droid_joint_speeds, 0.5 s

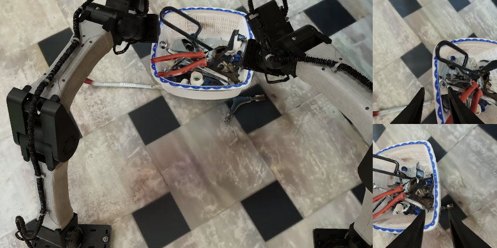R joints 31 114 100 -49 8 40, 430 -119 154, 45 12 -88, -14 -97 -20, 42. L joints -20 126 116 -46 1 -14, 527 158 152, 51 -20 -84, -14 -98 14, 42. Camera -10 3 884, 35 7 -94, 2 -100 -6

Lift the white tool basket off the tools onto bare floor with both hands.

[0.00, 0.01, -0.09, 0.10, 0.00, 0.00, 0.56, 0.00, 0.01, -0.06, 0.07, 0.00, 0.00, 0.56]
